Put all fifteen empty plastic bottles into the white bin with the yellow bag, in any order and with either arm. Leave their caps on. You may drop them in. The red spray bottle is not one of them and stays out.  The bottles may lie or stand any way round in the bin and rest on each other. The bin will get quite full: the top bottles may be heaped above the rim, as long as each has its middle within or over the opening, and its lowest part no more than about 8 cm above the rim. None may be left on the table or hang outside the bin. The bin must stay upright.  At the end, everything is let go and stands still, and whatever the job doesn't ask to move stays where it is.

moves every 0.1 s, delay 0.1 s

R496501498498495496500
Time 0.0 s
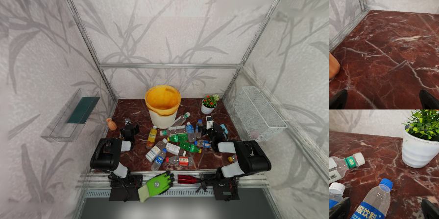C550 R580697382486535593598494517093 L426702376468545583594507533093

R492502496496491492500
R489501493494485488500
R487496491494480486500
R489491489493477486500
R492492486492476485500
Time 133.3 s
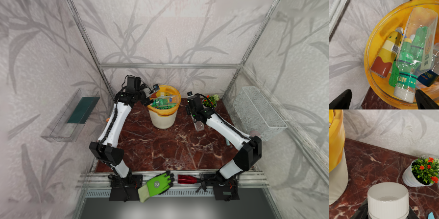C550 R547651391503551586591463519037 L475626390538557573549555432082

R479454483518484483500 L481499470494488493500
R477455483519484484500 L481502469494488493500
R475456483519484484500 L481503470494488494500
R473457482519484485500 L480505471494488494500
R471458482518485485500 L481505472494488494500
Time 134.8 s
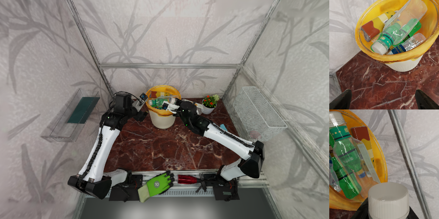C550 R515628380467521592530410531037 L464631366529559575578530446082

R482484486512488492500 L488506488497494499500
R484486487511489492500 L488505489497494500500
R486488487510489493500 L489506490497495500500
R489489488509491495500 L490504492498496500500
R489490488508492496500 L490505493497496501500
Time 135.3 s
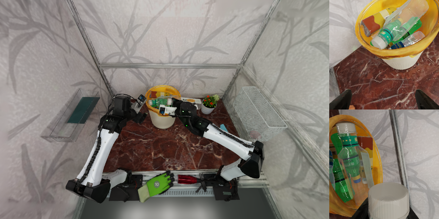C550 R509626378459518589513404525037 L463632363528560575581527448082

R489490487508492496500 L491504493498496501500
R489489486509491495500 L491504493498496501500
R490489487508492497500 L491504493498497501500
R493490489506494499500 L492503494498497501500
R495488490505496502500 L492503495498498502500
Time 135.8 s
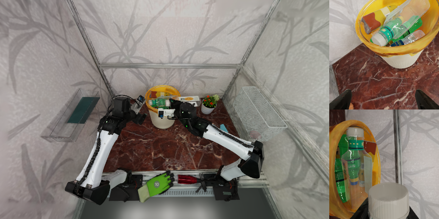C550 R507626376454517587501402520037 L462633363527560575583526450082

R497489491504497504500 L492503495498498502500
R497488491503498505500 L492503495498498502500
R498489491503498505500 L493503495499498502500
R498489491503498505500 L494502496
R499489493503498505500 L496501497
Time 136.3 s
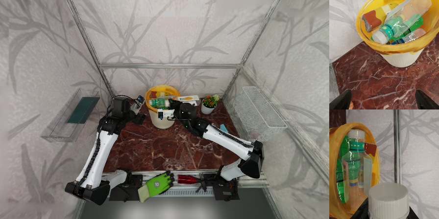C550 R505626376453517586500402519037 L461633362526561575583526451082

R502488495502499505500 L497501499
R503487496502500504500 L499502500
R503490497501500503500
R502495498
hold
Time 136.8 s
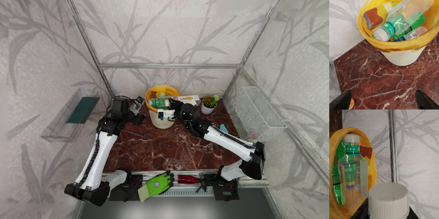C550 R506622374451512586504401516037 L460634361525561575583526451082

R500503501
R500503501
R500503501
R500503501
R500502501
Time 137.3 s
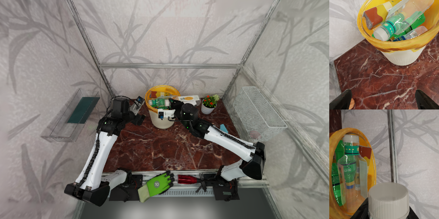C550 R506622374451512586504401517037 L460634361525561575583526451082

R500502501
R500502501
R500502501
R500502501
R500502501
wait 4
R495500508
R491500516
R484500527498499501500
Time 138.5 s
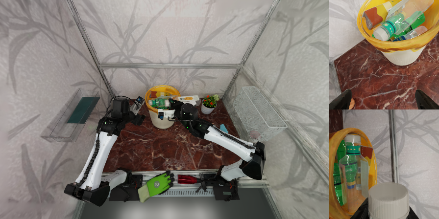C550 R504623375451513586504402517037 L460634361525561575583526451082

R481501535498498501500
R480502540497497501500
R478503539496496501500
R475503537496494502500
R473504535496493503500
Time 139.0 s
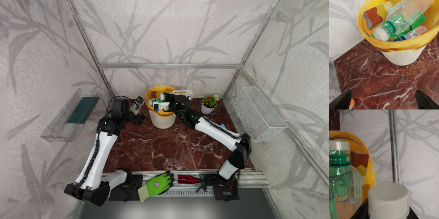C550 R496623390448515584505402520037 L460634361525561575583526451082

R471505533496492503500
R469506533496491503500
R466506529496490503500
R464507525497490504500
R464509518497490504500
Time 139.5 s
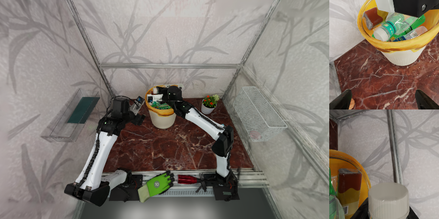C550 R483623403439514578508403524037 L460634361525561575583526451082

R465510513497490503500
R471511507497492502500
R476510502497493502500
R485509499497495501500
R492506500498497500500
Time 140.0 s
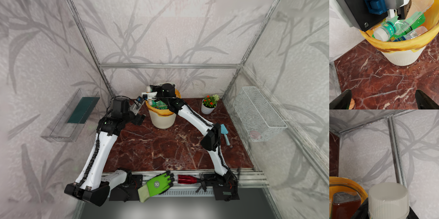C550 R473625407432514572509404527037 L460634361525561575583526451082

R495505500499498500538
R496504500499499500538
R496505501499499500522
R496505501
R497505501
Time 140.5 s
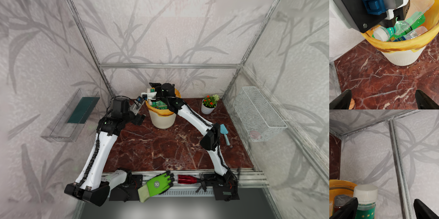C550 R472625406431514571509404528074 L460634361525561575583526451082

R497506501
R509499501498501501500
R521492500496503503500
R534489495493504504500
R545484488491505505500
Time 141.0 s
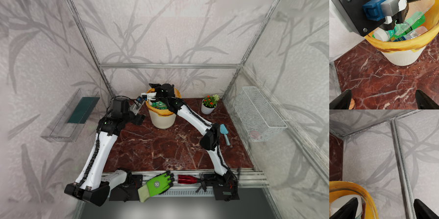C550 R472630406431518570509406533074 L460634361525561575583526451082

R555475482490507507500
R557471478489508508500
R554478475487509508500
R550489474485509508500
R549501474483510507500
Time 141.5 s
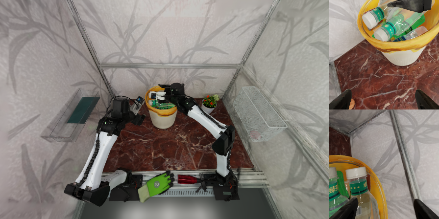C550 R490624399435524572519413546074 L460634361525561575583526451082

R549507476482512507500
R550507476482513507500
R551506475483514508500
R552506474483515509500
R551507474483515509500
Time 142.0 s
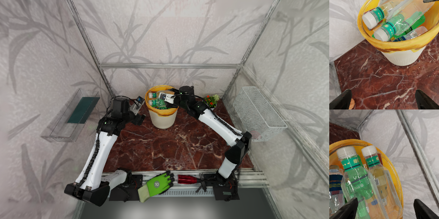C550 R505629389441536573532428561074 L460634361525561575583526451082

R550509474484516509500
R550511474484516508500
R550514473485516507500
R549513474487516507500
R538511481490513505500
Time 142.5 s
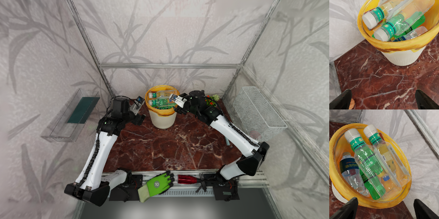C550 R521632379449543574549444567074 L460634361525561575583526451082

R534510484492512504500
R531510486493511503500
R532513486493510502500
R528508488495509502500
R525506489496509502500
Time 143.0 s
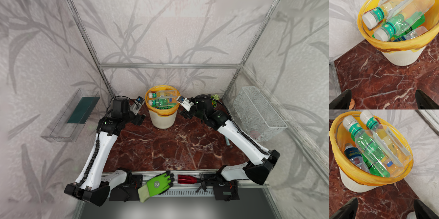C550 R529634374453547575558453566074 L460634361525561575583526451082

R522506490496508502500
R522508491496508501500
R519507493497507500500
R519506493497506500500
R519506493498506500500
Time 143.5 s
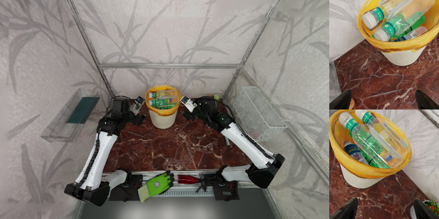C550 R532635372455549575563458565074 L460634361525561575583526451082

R520507492498506500500
R520506492498506500500
R517505494499505499500
R515505496499504499500
R513506496499504498500
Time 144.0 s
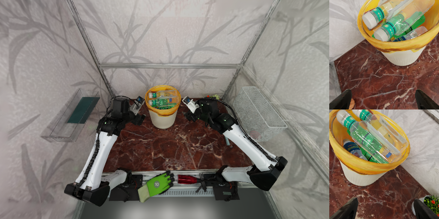C550 R535636370456549575566461564074 L460634361525561575583526451082

R512505496500503498500
R512505496500503498500
R511504497500503498500
R510502498500503499500
R507500499
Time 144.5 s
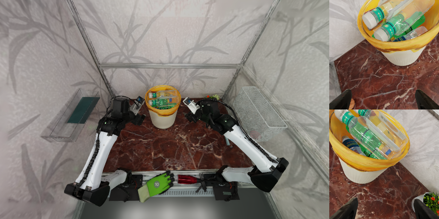C550 R537636369458550576567460563074 L460634361525561575583526451082

R504502500
R501502500
hold
hold
hold
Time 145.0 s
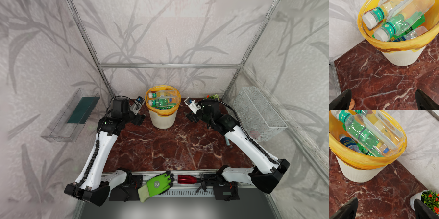C550 R538637369460550577568460562074 L460634361525561575583526451082

hold
hold
hold
hold
hold
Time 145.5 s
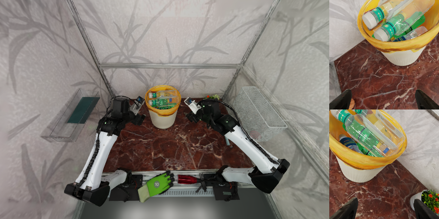C550 R538637369460550577568460562074 L460634361525561575583526451082

hold
hold
hold
hold
hold
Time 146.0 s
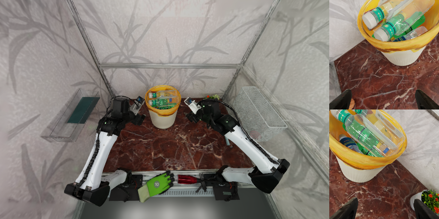C550 R538637369460550577568460562074 L460634361525561575583526451082

done
